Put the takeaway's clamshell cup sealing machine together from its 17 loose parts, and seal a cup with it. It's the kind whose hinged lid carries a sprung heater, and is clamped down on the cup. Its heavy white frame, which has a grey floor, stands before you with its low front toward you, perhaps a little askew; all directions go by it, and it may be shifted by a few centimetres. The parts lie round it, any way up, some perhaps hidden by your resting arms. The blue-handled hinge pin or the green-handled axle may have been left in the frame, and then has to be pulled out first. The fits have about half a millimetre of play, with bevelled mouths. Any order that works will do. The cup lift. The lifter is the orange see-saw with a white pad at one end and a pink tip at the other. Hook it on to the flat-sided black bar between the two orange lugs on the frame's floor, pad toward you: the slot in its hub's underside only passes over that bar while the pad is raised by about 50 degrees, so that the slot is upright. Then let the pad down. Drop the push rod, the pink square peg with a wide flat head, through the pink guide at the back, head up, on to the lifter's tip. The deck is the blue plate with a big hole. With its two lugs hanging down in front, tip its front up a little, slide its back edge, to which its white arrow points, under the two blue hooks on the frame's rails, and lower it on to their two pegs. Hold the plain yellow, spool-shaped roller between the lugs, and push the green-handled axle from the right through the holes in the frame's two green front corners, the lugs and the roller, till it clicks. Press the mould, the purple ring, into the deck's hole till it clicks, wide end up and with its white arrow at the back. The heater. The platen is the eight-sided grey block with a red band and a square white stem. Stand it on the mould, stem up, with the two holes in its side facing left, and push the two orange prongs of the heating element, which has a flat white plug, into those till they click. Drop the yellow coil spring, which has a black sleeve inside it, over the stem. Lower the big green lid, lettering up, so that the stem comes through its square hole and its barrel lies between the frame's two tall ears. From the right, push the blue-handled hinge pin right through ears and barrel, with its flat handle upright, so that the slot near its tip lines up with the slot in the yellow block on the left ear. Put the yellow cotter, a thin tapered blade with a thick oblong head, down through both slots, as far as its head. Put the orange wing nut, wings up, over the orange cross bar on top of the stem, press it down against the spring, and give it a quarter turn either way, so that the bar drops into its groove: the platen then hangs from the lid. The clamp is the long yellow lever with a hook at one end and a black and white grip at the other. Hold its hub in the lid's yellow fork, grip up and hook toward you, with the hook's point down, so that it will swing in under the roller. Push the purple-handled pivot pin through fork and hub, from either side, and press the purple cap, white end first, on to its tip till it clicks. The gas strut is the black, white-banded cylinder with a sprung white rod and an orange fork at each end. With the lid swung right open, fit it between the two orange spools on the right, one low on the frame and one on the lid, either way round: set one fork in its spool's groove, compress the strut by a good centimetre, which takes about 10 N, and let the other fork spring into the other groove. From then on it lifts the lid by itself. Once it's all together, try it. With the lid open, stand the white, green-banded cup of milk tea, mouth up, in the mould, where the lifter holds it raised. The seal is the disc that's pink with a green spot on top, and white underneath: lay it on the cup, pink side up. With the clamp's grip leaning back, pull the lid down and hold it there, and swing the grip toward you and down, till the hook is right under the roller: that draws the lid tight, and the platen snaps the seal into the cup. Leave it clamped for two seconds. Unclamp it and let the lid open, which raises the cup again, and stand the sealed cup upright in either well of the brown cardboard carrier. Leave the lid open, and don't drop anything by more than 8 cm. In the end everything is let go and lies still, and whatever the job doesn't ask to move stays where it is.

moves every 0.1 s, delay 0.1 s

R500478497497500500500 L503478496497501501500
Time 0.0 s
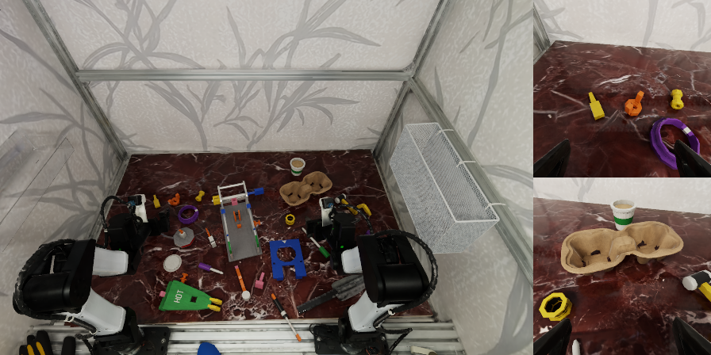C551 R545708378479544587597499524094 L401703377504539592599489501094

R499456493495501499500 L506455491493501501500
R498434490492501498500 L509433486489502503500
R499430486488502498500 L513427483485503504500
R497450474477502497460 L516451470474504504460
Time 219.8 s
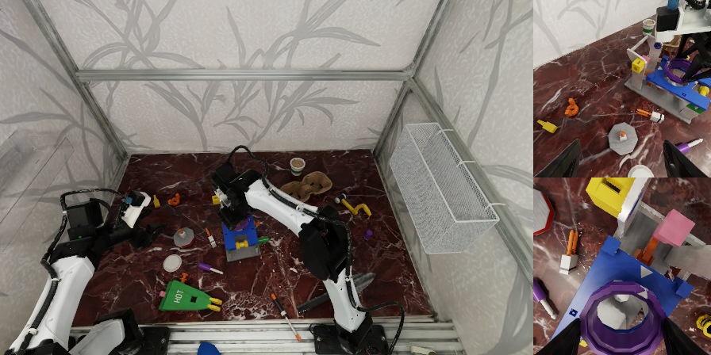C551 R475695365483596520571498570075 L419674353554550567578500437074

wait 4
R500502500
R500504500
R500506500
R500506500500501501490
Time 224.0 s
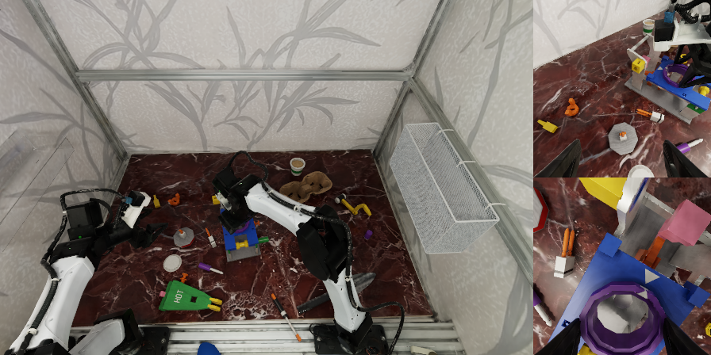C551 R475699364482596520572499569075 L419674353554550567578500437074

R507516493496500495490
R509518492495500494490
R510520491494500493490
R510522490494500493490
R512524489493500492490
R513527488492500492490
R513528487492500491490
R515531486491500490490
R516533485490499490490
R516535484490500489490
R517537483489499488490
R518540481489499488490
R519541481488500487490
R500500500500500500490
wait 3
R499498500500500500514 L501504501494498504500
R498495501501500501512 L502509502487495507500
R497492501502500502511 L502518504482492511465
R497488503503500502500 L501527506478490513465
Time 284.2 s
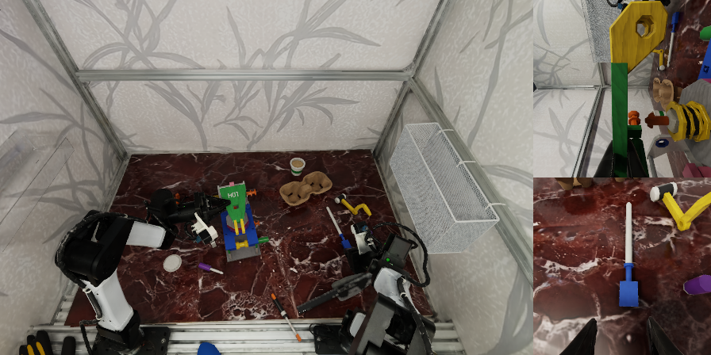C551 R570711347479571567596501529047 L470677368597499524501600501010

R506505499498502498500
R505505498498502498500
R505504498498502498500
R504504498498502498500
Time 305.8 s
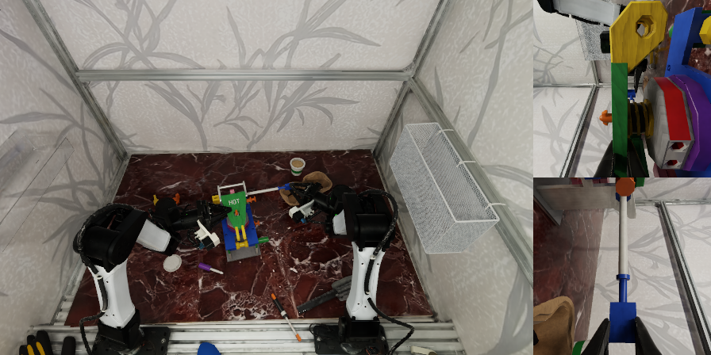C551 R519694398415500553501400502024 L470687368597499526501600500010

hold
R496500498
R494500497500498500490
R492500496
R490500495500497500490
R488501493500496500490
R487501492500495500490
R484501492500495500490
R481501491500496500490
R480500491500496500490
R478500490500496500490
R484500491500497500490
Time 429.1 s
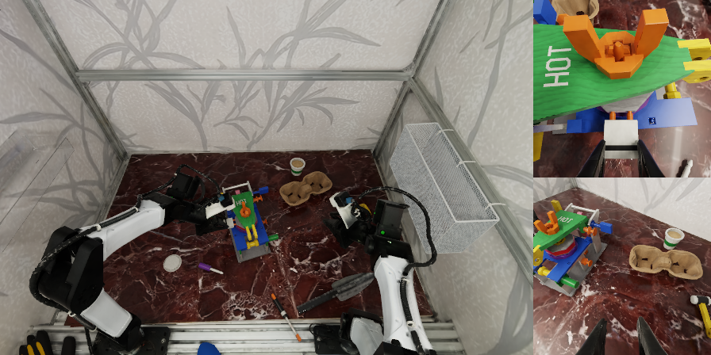C551 R544675355444550566576499565030 L466695360565574517526499404029

R477511510490481506470 L522481504509506489490
R468516512489478508470 L519485503508504490490
R460517511490477508489 L516487503507503491490
R457513511493479508500 L514489502507502492490
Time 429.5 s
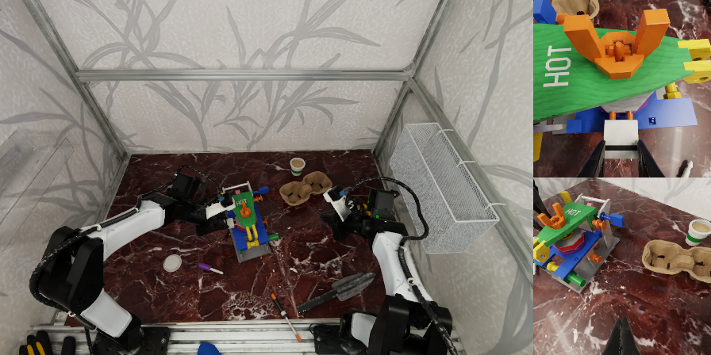C551 R539681359433555550565511575000 L466695360565574518527499404029

R464508511495483507500 L513490502506501493490
R465509512495484507500 L511492502505500494490
R465509515496484507500 L507494501504499495490
R465509515496485507500 L505495501504499496490
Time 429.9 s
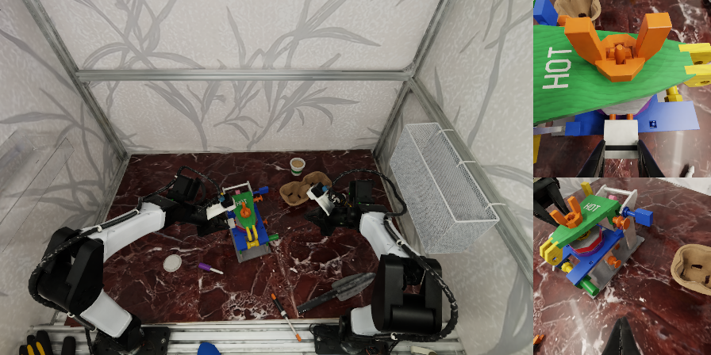C551 R528687363423555532550522584000 L467695360566573519528500404029

R463511514495484508500 L501497500503498497490
R462511513494483508500 L498500499502497498490
R465510512494484508500 L496501499501497499490
R463511507492483508500 L497501499
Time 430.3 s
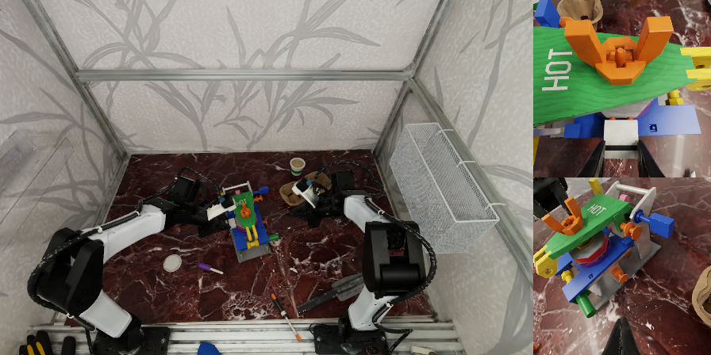C551 R519692369418553519538528588000 L468696360567571521530500405029

R462511503489482509500 L497501499
R469508499490485508500 L497501499
R470506492489484508500 L496501499
R473503486488485507500 L497501499
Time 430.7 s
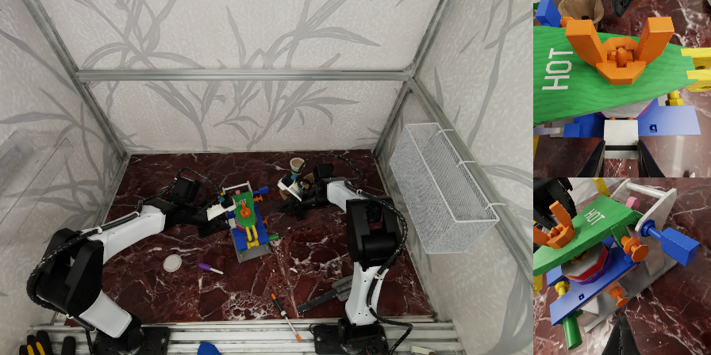C551 R507697374413550501521535591000 L468696360567571521531500405029

R475500488489486507500 L497500499
R477499484490490506500 L497500500
R481499481491494505500 L498500500
R484497482492497504500
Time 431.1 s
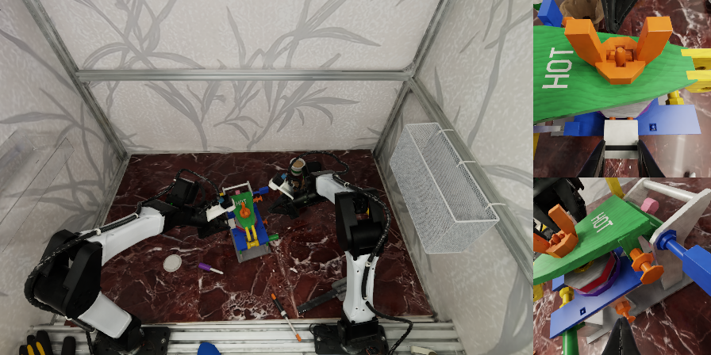C551 R500698374412547488509539592000 L467696360567571522531500405029

R488497486493498503500
R489498487493499503500
R490496489494500503500
R488496488494500503500
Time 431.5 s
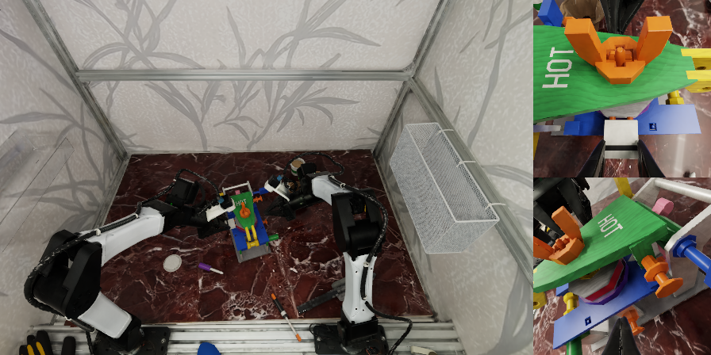C551 R497699372412546486507541591000 L467696360567571522531500405029

R487494488495500503500
R487492489496499503500
R491490491497499503500
R494489492498499503500
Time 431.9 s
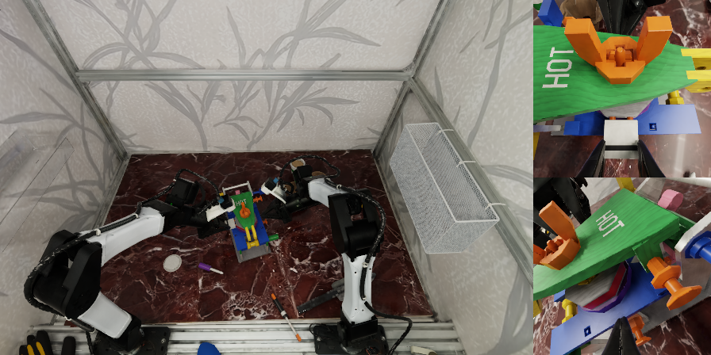C551 R494701371412546485507543590000 L467696360567571522531501405029

R496489492498500503500
R497489492497500503500
R497489492497499503500
R496490492497499503500
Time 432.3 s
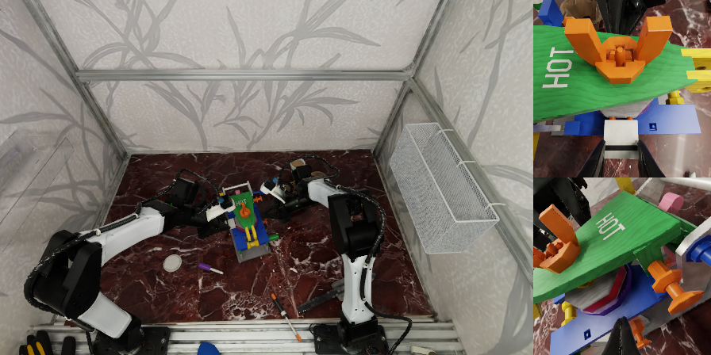C551 R494700371412545486507543590000 L467696360567571522531501405029

R497491492497499503500
R498493493498499502500
R499497495
R500500497
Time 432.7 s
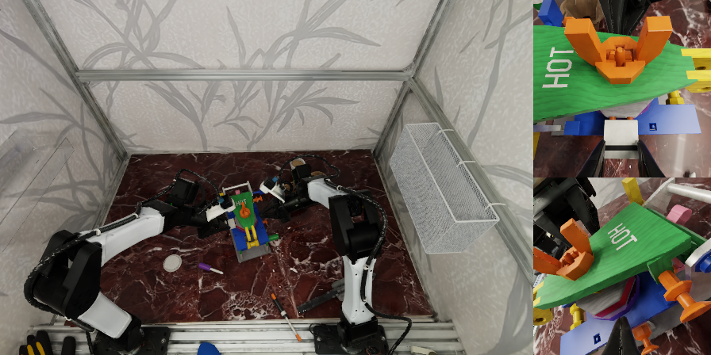C551 R493697369411543485506544590000 L467696360567571523531501405029

R500502498
R500502499
R500502499
hold
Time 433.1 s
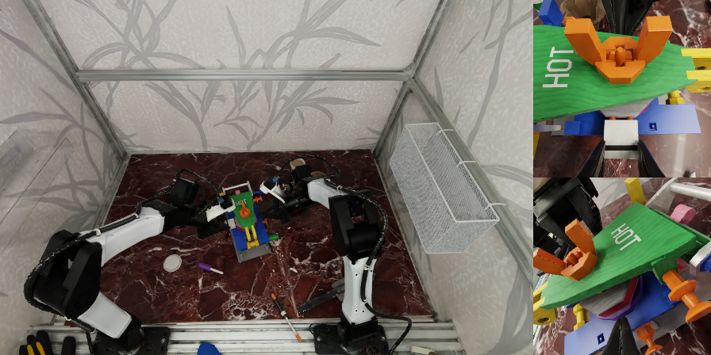C551 R493697369411542484505545589000 L467696360567571523531501405029

hold
hold
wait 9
R498500500
R495499499
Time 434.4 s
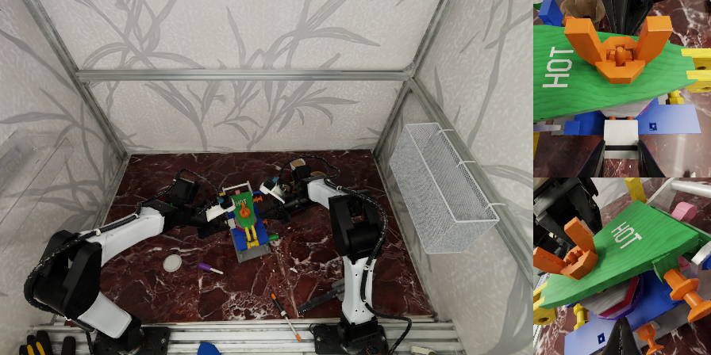C551 R493698368411543484505545589000 L467696360567571523531501405029

R493499497
R492498497500499500500
R493496498501498501500 L502498501501500499490
R493495498 L504496501502501498490
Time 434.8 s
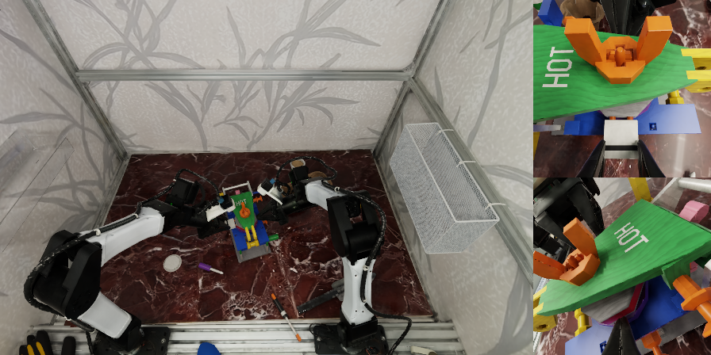C551 R491698367411542483505546589000 L467696360567571523531501405029

R493495499 L506493503503501497490
R493495499 L508491504504502496490
R493495499501498502500 L510489505505502495490
R493495498502498502500 L512486505506503495490
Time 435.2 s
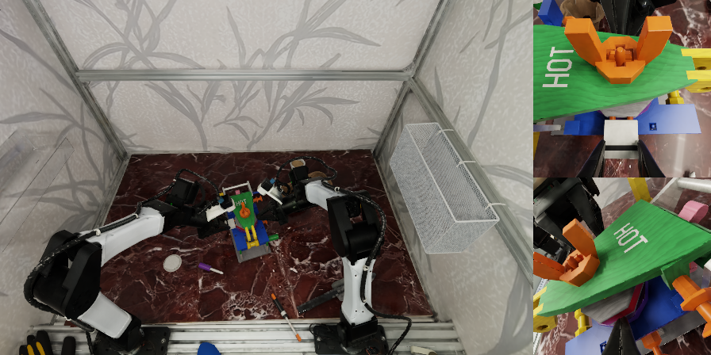C551 R491698367411542483505546588000 L467696360567571523531501405029

R494495499502498502500 L514484506507503494490
R494495499502498502500 L516482507508504493490
R494495499502498502500 L515482507507504493490
R494495499502498502500 L516480508508504492490
R494495499 L518478509509505491490
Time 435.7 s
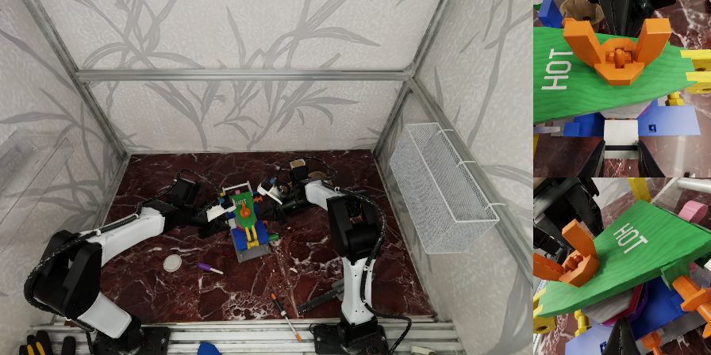C551 R491698367411542483505546589000 L468695360567571523531501405029

R494495499 L519478509509505491490
R494496499 L520476509510505490490
R494496498 L522474510510506490490
R494496499 L522474510511506490490
R494496498 L522474510511506490490
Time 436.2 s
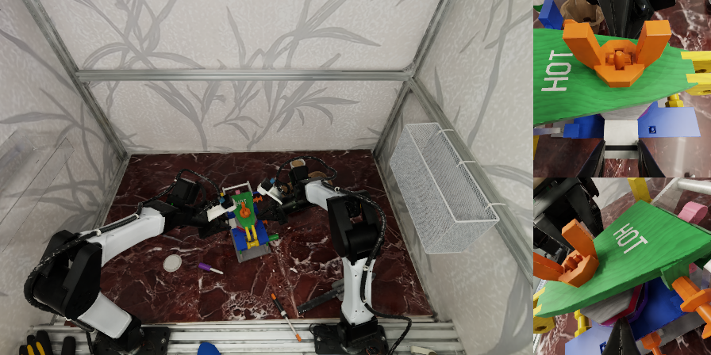C551 R491698367411542483505546589000 L468695360567571523532501405029

R494496498 L522474510511506490490
R494496498 L521474510511506490490
R494496498 L522474510511506490490
R494496498 L522474510511506490490
R494496498 L521474510511506490490
R494496498 L521474510510506490490
R494496498 L521474510510506490490
R496497500501499501500 L517479510509505492490
R498498501501499500500 L513484509507503494490
R500499502501500499500 L509488508506502495490
R502500503 L505493508504501497490
R504502504501501498500 L501497507503499499490
R506503505501502497500 L497501506501498501490
R508504506501502497500 L498502506501498501516
R510505508501503496500 L498501506501498501516
R509505508501503496500 L498501506501498501514
R509505507501503496500 L496501506
R509505507501503496500 L486496502
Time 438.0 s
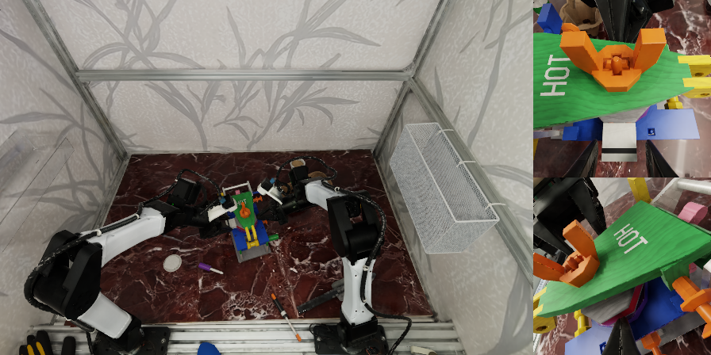C551 R491698368411542483505546589000 L469695360567570523531501405043

R509505507501503496500 L477491498500499501500
R509505507501503496500 L471487493
R509505507501503496500 L469488490
R509505507501503496500 L473494487
R506503505501502497500 L481502487496501502500
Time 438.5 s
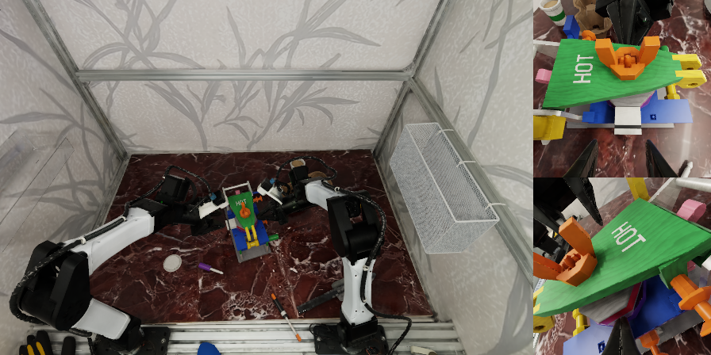C551 R491699368412544484506545589000 L463689360568569527533504406043

R505501504 L483506488495501502500
R504500503 L484507489495501502500
R502500502 L483506489495501502500
L484505490496501501500
